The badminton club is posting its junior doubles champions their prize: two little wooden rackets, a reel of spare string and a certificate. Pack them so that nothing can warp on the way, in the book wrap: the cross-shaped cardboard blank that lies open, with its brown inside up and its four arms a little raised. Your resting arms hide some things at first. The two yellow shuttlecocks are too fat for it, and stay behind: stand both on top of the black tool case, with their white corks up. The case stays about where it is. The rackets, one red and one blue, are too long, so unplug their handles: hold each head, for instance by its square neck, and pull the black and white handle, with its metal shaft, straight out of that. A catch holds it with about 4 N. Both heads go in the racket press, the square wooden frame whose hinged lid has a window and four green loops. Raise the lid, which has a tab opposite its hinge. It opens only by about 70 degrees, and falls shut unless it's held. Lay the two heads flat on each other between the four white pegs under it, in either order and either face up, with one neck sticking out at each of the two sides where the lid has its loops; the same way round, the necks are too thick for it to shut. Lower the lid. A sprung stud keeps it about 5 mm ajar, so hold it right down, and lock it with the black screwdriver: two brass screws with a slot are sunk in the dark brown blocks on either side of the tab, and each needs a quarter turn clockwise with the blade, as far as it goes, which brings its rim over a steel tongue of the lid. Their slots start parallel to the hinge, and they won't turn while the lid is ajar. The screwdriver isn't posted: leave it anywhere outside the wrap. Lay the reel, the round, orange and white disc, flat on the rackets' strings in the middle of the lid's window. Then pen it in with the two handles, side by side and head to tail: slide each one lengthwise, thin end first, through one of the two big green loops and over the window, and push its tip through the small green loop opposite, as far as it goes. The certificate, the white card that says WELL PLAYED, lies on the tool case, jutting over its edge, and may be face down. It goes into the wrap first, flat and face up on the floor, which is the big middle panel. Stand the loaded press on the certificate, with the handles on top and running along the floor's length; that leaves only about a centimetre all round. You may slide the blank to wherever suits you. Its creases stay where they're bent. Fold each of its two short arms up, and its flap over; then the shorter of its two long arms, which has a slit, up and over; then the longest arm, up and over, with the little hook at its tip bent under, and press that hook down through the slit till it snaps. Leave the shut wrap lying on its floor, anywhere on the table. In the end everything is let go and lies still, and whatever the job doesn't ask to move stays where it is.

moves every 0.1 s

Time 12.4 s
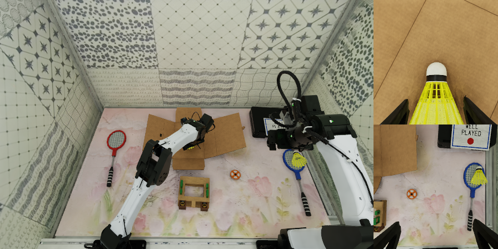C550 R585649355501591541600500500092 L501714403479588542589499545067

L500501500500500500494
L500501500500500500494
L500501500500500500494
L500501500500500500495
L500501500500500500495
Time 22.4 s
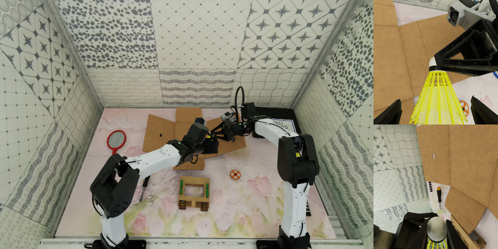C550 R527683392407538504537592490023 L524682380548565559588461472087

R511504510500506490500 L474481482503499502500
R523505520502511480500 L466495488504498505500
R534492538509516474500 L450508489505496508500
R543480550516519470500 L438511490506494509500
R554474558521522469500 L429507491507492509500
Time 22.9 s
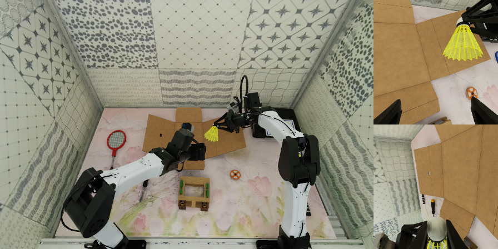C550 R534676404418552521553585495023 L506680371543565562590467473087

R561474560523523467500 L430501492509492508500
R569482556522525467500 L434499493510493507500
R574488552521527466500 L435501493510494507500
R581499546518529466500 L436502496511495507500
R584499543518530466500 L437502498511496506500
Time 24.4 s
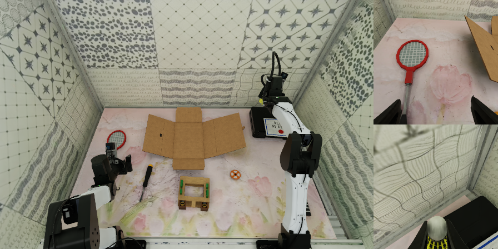C550 R608667448539546580585515450023 L422696371499549587600495504087

R581510494513539477500 L450526509504495505500
R575528486509537480500 L460518509505497505500
R560543483503529485500 L479502510507500504500
R546550484500523488500 L489493511507502504500
R530540486499516492500 L497488511507503503500
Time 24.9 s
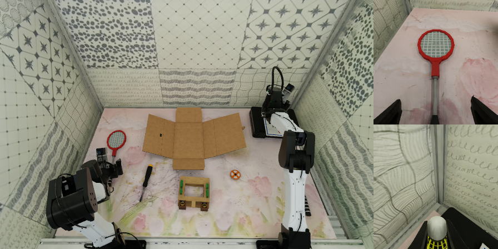C550 R631683447572530563565503424023 L407707372491549587599499511087

R519527488499511494500 L498491509505502502500
R513510490501509495500 L498494507503501501500
R512506491500508496500 L498496506
R511506491499507496500 L498498504
R511506491498507496500 L499500502
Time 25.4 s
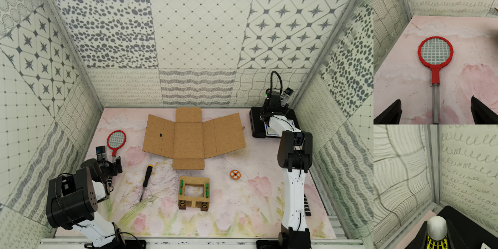C550 R632686446574527561563503422023 L407705374491546588600500510087

R510506491498507497500
R510506491498507497500
R509506492499506497500
R507505493499504498500
R505505495499502499500
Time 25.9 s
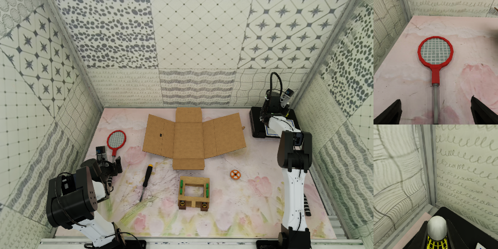C550 R634686445578524558559502419023 L407705374491546588600500510087

R504504497
R503505498
R502505498
R500505499
R499504499
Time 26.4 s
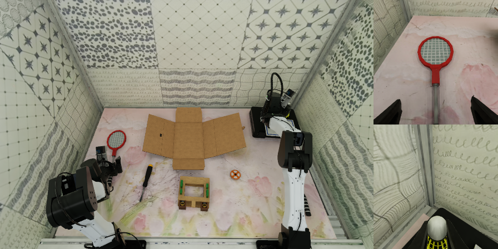C550 R635686444579524557558502419023 L407705374491546588600500510087

R499504499
R499504499
R499504499
R499504499
R499504499
R499504499498500500522
R499504499498500500522
R499501500499500500514
R498489505504500500500
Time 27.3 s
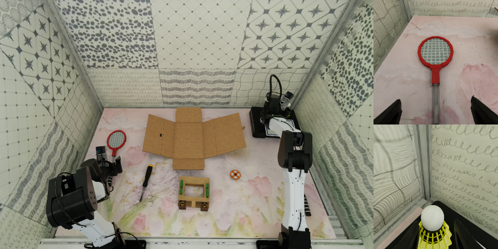C550 R635691442579528555558496419044 L407705374491546588600500510087

R498486506506500500500
R499485506506500500500
R498486506505500500500
R499489505505500500500
R490486496503500500500
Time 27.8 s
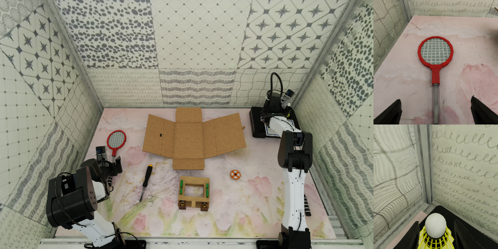C550 R635688444579526556558498419045 L407705374491546588600500510087

R481483488
R474477481
R469460478
R476450484506500500500
R488453489507501500500
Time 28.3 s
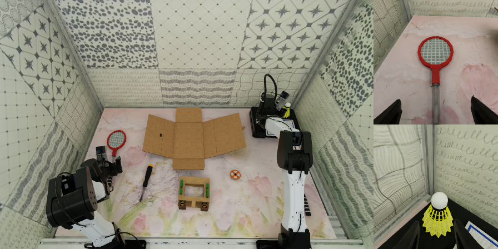C550 R626686440577528557560497420045 L407705374491546588600500510087

R498468491505502500500
R504482491502503499500
R504487491
R504486492
R503485493
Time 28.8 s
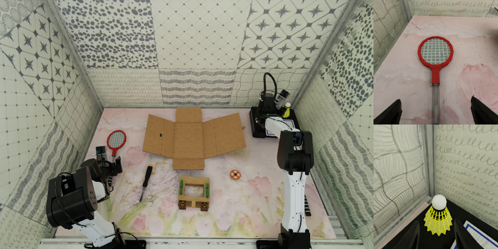C550 R625684438578527557559498420045 L407705374491546588600500510087

R502482496
R502486498
R501494499
R501503500
R500506501
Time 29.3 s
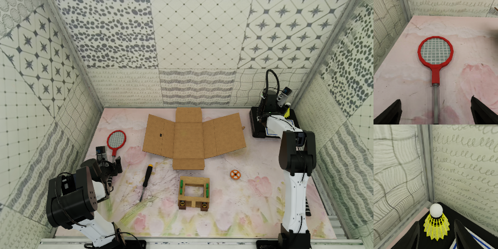C550 R626678437579525556558500419045 L407705374491546588600500510087

R499506501
R499506501
R499505501
R499505501
R499505501
R499505501
R499505501
R499504501
R499504501
R499504501
R499504501
R499504501
R499504501
R492506496513499513495
R485508491526499526495
R477512476531499535500
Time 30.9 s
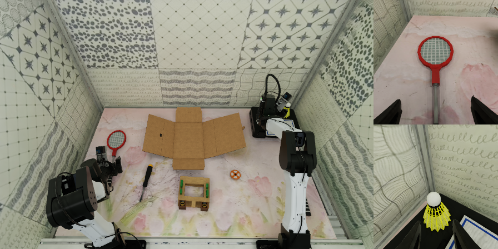C550 R625687434576531557556511418041 L407705374491546588600500510087

R471498467535500540500
R469481463538502542500
R467474465539504543500
R465481466536505544500
R466492464532506545500
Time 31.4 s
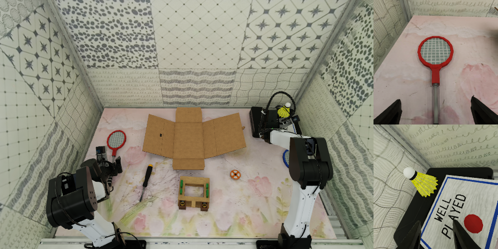C550 R616691416563544564533559427041 L407705374491546588600500510087

R467499462527508546500
R467501461525509547500
R469498461522510543500
R470498459518510540500
R475497466513508531500
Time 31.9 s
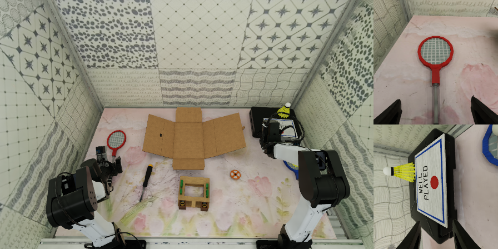C550 R606695399547555569489581443041 L407705374491546588600500510087

R480495472509505524500
R487494484506503515500
R491494490504501509500
R494494495503500505500
R494494496502499503500
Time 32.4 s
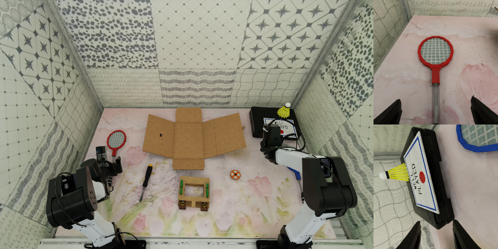C550 R603695395542558570473581448041 L407705374491546588600500510087

R495493496
R495492497
R496493497
R498495498
hold
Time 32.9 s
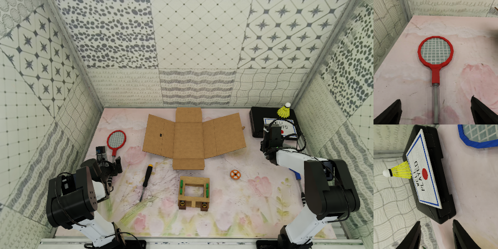C550 R601693394540557571473582450041 L407705374491546588600500510087

R500502499
hold
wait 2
R502483512514500496500
R504465524529500493500
R505467523534500490500
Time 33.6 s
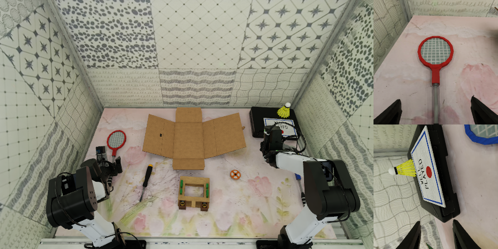C550 R601691396540548578475587459041 L407705374491546588600500510087

R506473520535501488500
R507486512532501487500
R506491508531502487500
R507512506522501488500
R507532505513500489500
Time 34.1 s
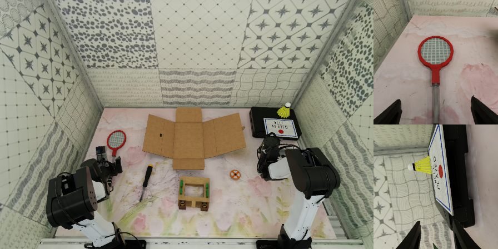C550 R603697399543522588487598482041 L407705374491546588600500510087

R510529509508501491500
R513516515506501493500
R515493523509502496500
R518484529510502497500
R515491524507501498500
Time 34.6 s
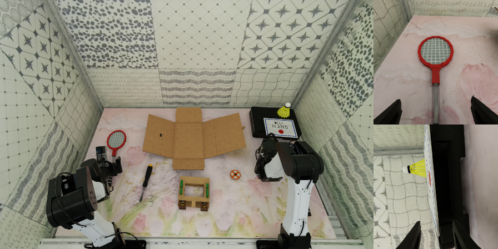C550 R606702405545514588492599488041 L407705374491546588600500510087

R512502518503500498500
R508506510
R505506506
R503505504
R503505503
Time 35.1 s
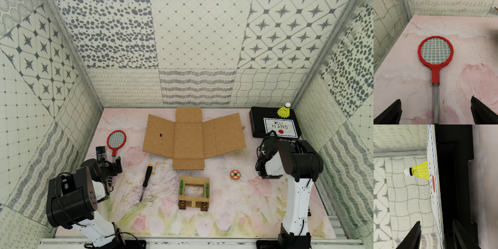C550 R608702407546512588492599490041 L407705374491546588600500510087

R503505503
R503504503
R503501502
R501498501
R500498500
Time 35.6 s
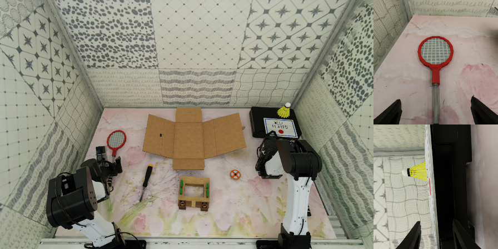C550 R609703408546512588494599490041 L407705374491546588600500510087

hold
hold
hold
R500501500499500500460
R500501500499500500460
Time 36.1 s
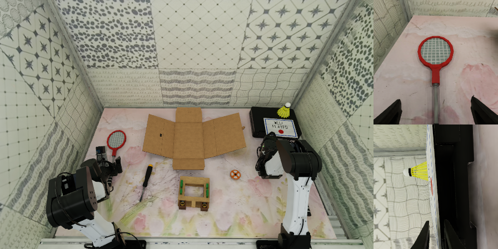C550 R609703408546511588494599490019 L407705374491546588600500510087

R500501500499500500481
R500511498495500501500
R500511497495501501500
R500511497495501501500
R500511498495500501498
R499510498496500501498
R499509498496500501498
R500509498496500501498
R499509498496500501498
R499509498497500501498
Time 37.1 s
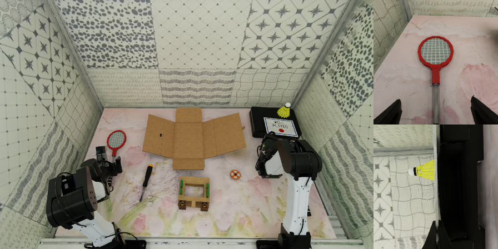C550 R609700409546508589495600494003 L407705374491546588600500510087

R500508498497500501498
R500508498
R499508498
R500507498
R500507498
R498502494493500500498
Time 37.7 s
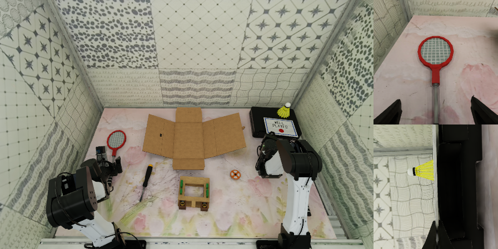C550 R609701409546509589495600492003 L407705374491546588600500510087

R495498490488499500498
R481478485487492498498
R468462482489486496498
R448457485492476494498
R433450493495468492498
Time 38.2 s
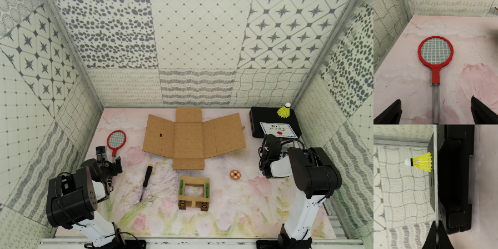C550 R601695400536527589497596472003 L407705374491546588600500510087

R422447500500460491498
R416441502503456491498
R415443502507455491498
R413444502509454491498
R412450503510452491498
